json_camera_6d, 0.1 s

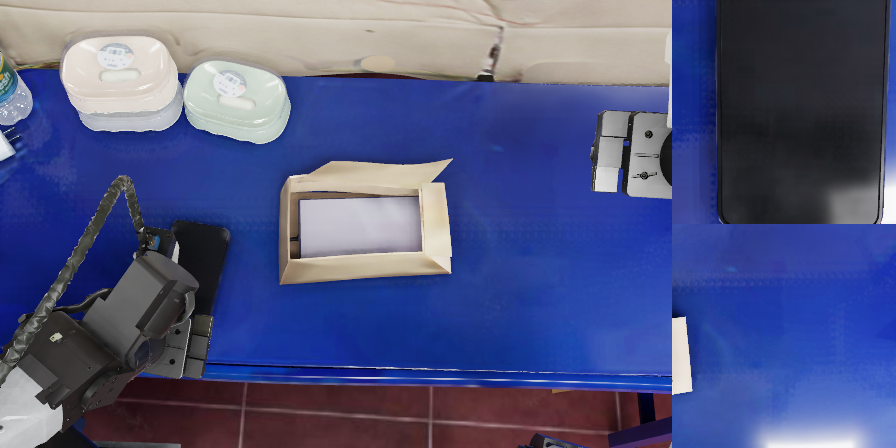R 275 -58 674, 3 -10 99, 100 6 -3, 93. L -196 115 879, 5 -3 100, 98 18 -4, 91. Camera 917, 0 -35 -94
{"right": {"position": [0.275, -0.058, 0.674], "rotation": [0.059, -0.993, -0.102, 0.998, 0.062, -0.025], "gripper": 0.093}, "left": {"position": [-0.196, 0.115, 0.879], "rotation": [0.174, -0.984, -0.038, 0.984, 0.175, -0.043], "gripper": 0.091}}

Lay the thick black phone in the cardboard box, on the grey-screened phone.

{"right": {"position": [0.275, -0.058, 0.674], "rotation": [0.059, -0.993, -0.102, 0.998, 0.062, -0.025], "gripper": 0.093}, "left": {"position": [-0.187, 0.109, 0.898], "rotation": [0.182, -0.981, -0.066, 0.980, 0.186, -0.069], "gripper": 0.090}}
